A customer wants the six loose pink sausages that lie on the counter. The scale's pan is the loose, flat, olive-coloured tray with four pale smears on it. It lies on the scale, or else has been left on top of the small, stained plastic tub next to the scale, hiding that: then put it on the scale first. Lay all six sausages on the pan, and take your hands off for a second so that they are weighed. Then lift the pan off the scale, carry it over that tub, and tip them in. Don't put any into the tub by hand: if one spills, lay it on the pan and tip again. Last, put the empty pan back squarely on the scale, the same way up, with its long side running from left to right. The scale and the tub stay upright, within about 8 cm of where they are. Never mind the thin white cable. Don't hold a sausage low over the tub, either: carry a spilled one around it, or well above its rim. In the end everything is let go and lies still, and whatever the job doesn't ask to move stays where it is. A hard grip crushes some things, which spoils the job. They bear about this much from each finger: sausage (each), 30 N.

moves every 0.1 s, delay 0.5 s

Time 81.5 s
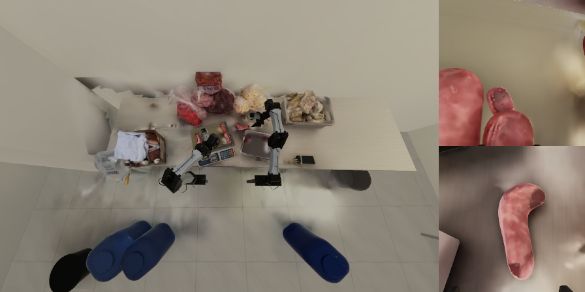C573 R566742382439579494495504600069 L480730341503578562593475527033

L505490505504501496500
L503491503503500497500
L502493501
L502494500
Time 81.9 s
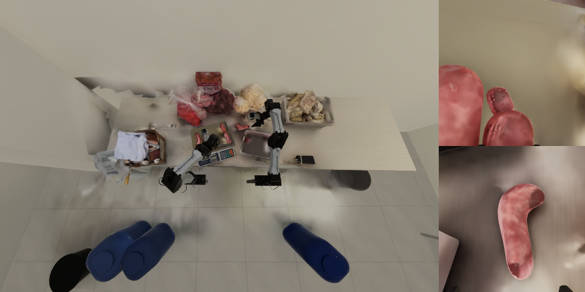C573 R566742382439579494495504600069 L480731341504578563593475526034

L500495501
L500496500
L500498500
hold
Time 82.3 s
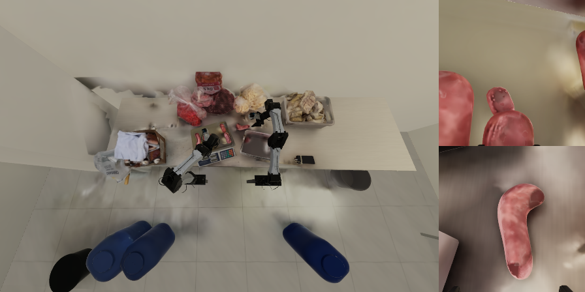C573 R566742382439579494495504600069 L482730342506576564593472525033

hold
hold
R487513503501500499500 L503505504501500499500
R474525508502500500500 L507510508
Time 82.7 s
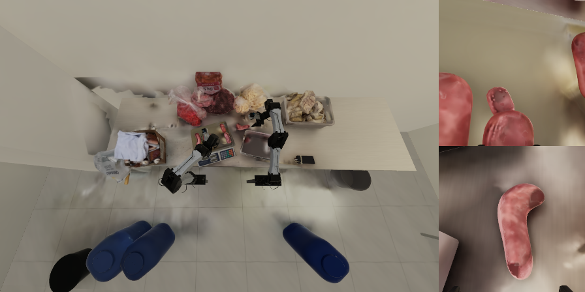C573 R566742382439579494495504600069 L482729342506575565593471524033

R462539510503499500495 L505517507
R451538516508497500495 L502527505498500502500
R456535515509498501493 L500526501497500503515
R466533514509499501500 L500519501497500502515
R480531509505500501492 L500512501498500501510
R487524507505501501492 L498513499498500502500
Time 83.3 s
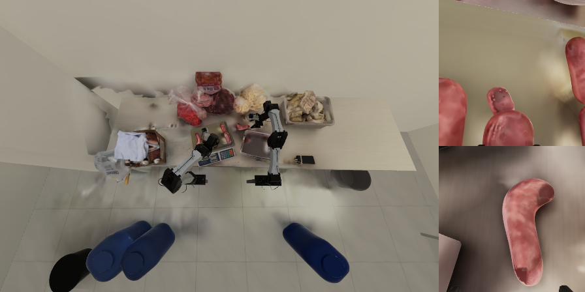C573 R563748380439579490496510599068 L483728344508574567592469524033

R491521505503500501492 L495503489495501505500
R491521502502500500492 L491492480493501507500
R491515505504500501492 L491484477490515514500
R492513506504500501492 L492473479489529519500
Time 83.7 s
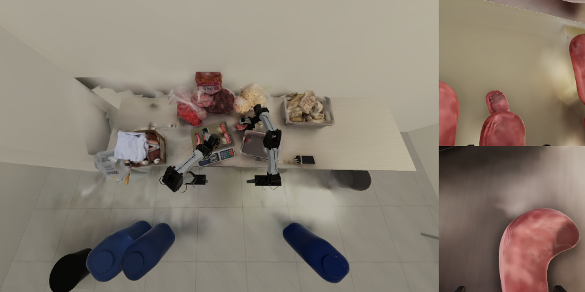C573 R551759380440579488492509599060 L484732345508573567592469523047

R493511505504499501492 L485479490488540523495
R493509505504499501492 L476492498485546527495
R493509505504499501492 L468503502485550527492
R493509505504499501492 L469506503484555524492
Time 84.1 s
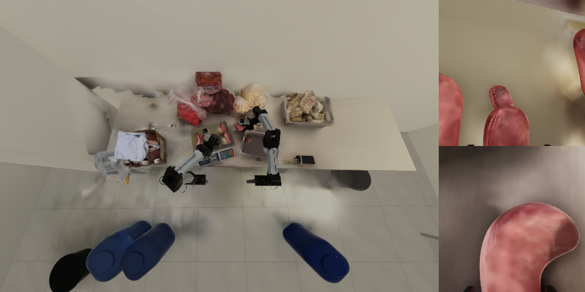C573 R550765380440579488493509599048 L483731343507576565593472523047

R494508505504499501495 L470505502487558519492
R493507505504499501495 L471500502491560514492
R496485502501500500506 L472494500496560509492
R499464499499501499500 L473490499500560505492
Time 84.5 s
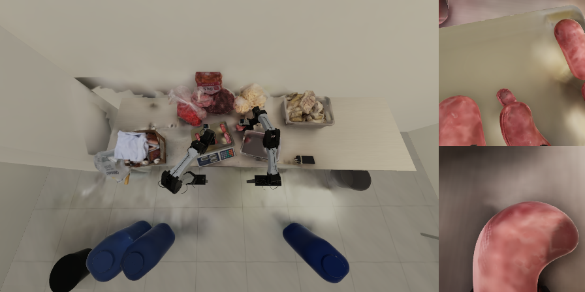C573 R550766380440579489493509599041 L478721344512581557599489494042

R491439509500512498500 L471486499506558502492
R483418520503522498500 L470484499510555499492
R470406513504529500500 L467484501511542498492
R459391504507533502500 L465484504511530497492
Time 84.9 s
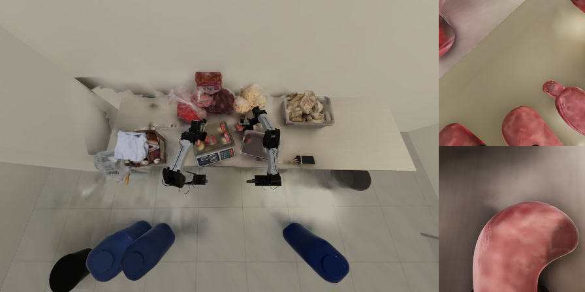C573 R550766380440579489493509599040 L464720350518588543587506452030

R454392496509536503500 L482490500506520496492
R453403494511539503500 L498496496502514495494
R446432492510541503500 L510501493499510495495
R439456491508543502500 L512502493497507494495
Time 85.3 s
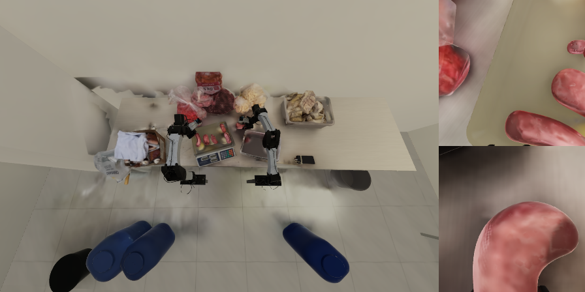C573 R548758381442581491504514599040 L449714354532587538557515419019

R431467487509544506500 L510502494496505495495
R426465484512545510500 L510503494496504495500
R431460477514538516500 L508502495497503495500
R432458471515530520500 L506501497498502497500
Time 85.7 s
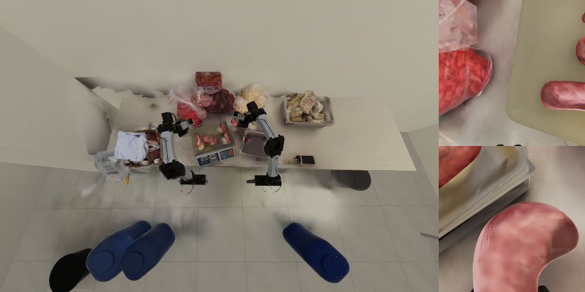C573 R533733374445583510534511593040 L439710357537583541543524413007

R450477480511520516500 L503500498
R466495491507513512500 L501500500499500499506
R484497503505509509500
R494496507504506506500
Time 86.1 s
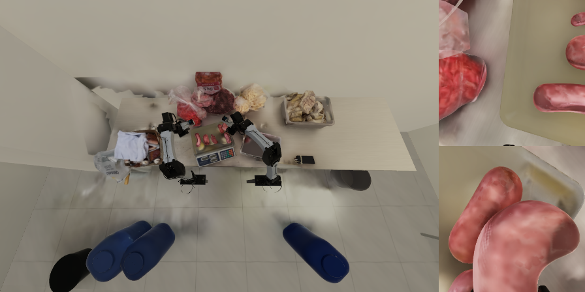C573 R511732361457586527563508577040 L440711355540583539540522411000

R498495507503504504500
R499494507503503503500
R500494506503503503500
R499494506503503503500
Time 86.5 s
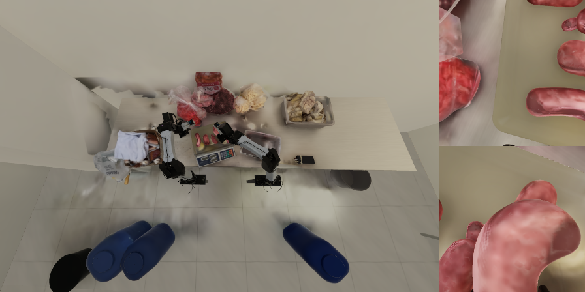C573 R495730351454579540574509567040 L442711355543582537539519410000

R500494506503503502500
R501494505503502501500
R501494504503502501500
R501494504
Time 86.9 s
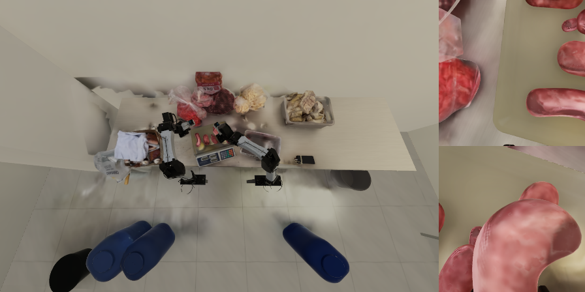C573 R494731351453578541575511565040 L442711355543582537539519410000

R501494503
R501494502
R501494501
R500494500
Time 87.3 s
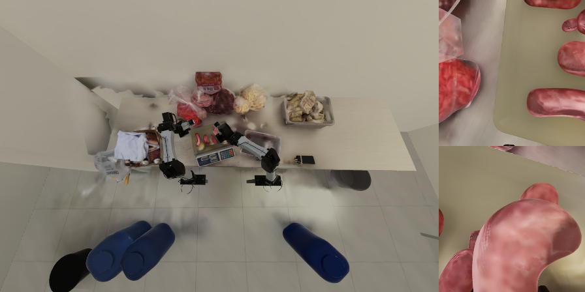C573 R494731352453577542576511564040 L442711355543582537539519410000

R500494500
R499494500
R499494500
R499494500
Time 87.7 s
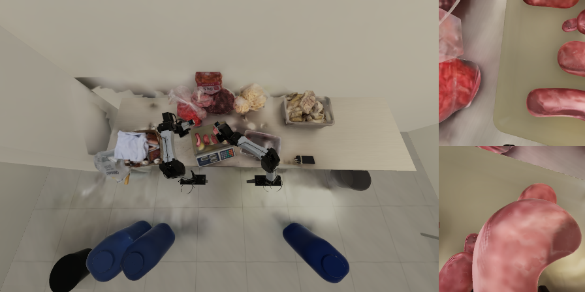C573 R494731352454577544577510563040 L442711355543582537539519410000

R499495500
R499495500
R499495500
R499495500
R498496500
R498497500
R498498500
R498499500
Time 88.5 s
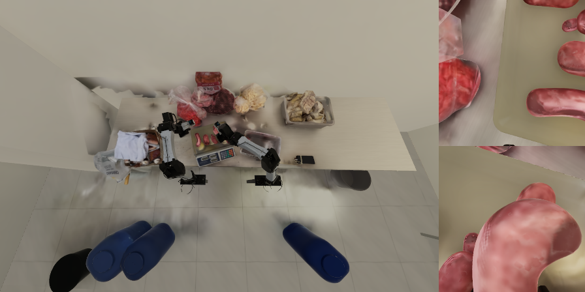C573 R494731352454577544577510563040 L442711355543582537539519410000

R498499500
R501493501499502500500
R503488502499504499500
R511486508498518499500
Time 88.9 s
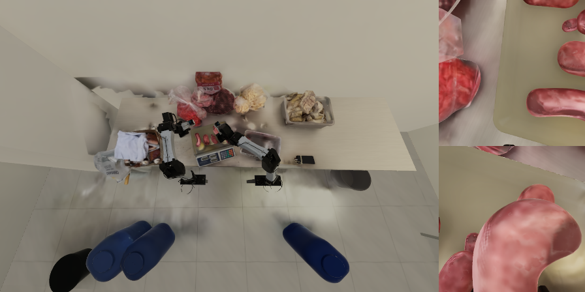C573 R494730352454577544577510563040 L442711355543582537539519410000

R517484515498531500500
R521489518498540499500
R521497516497544498500
R514505515497541498500
R508515516496537498500
R505525512496527496500
R503527509497519496500
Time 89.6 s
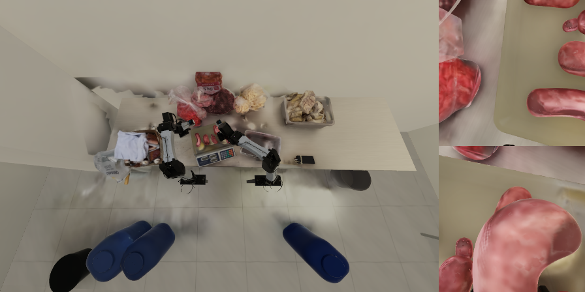C573 R498726355461578550586511550040 L442711355543582537539520410000

R503523504498511495500
R501516502499506496500
R499511501500504496500
R498510501500503496500
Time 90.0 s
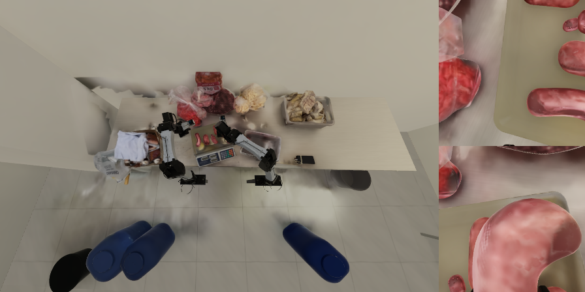C573 R500722360478577560597516516040 L442711355543582537539520410000

R498510501500502496500
R498511501500502495500
R499512500500501496500
R500510500500501496500
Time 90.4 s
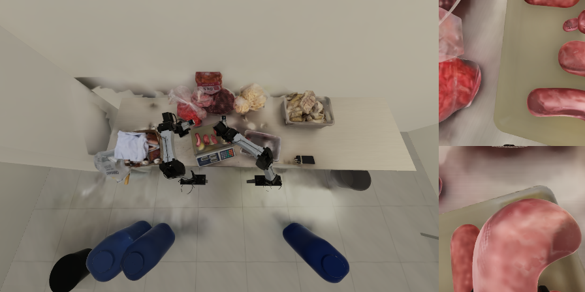C573 R501725361485578560599515505040 L442711355543582537539520410000

R501504500
hold
hold
hold
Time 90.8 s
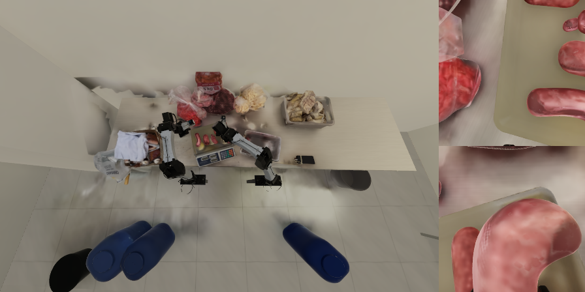C573 R500726362487578561599514504040 L442711355543582537539520410000

hold
hold
hold
hold
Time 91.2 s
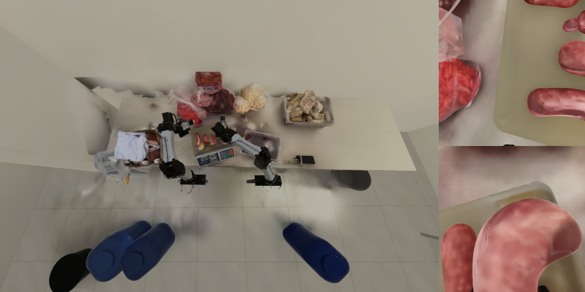C573 R500728361490579561599511503040 L442711355543582537539520410000

hold
R498506505500499501500
R497511511
R496517513501499502500
